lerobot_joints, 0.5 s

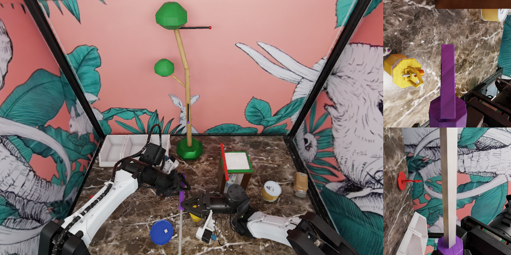R joints 39 93 36 57 -51 -91, 227 51 211, -1 100 0, -1 0 100, 18. L joints -24 92 81 -55 39 -33, 287 55 207, 1 -71 -71, 0 -71 71, 45. Camera -48 15 882, 70 1 -71, 0 -100 -1
{"right_j1.pos": 39.3, "right_j2.pos": 93.4, "right_j3.pos": 36.4, "right_j4.pos": 57.0, "right_j5.pos": -51.3, "right_j6.pos": -91.5, "right_grip.pos": 19, "left_j1.pos": -24.2, "left_j2.pos": 92.2, "left_j3.pos": 80.6, "left_j4.pos": -54.9, "left_j5.pos": 39.4, "left_j6.pos": -32.9, "left_grip.pos": 49}

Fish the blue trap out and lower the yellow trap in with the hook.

{"right_j1.pos": 39.3, "right_j2.pos": 93.4, "right_j3.pos": 36.4, "right_j4.pos": 57.0, "right_j5.pos": -51.3, "right_j6.pos": -91.5, "right_grip.pos": 0, "left_j1.pos": -24.2, "left_j2.pos": 91.4, "left_j3.pos": 80.4, "left_j4.pos": -54.8, "left_j5.pos": 39.3, "left_j6.pos": -33.0, "left_grip.pos": 43}
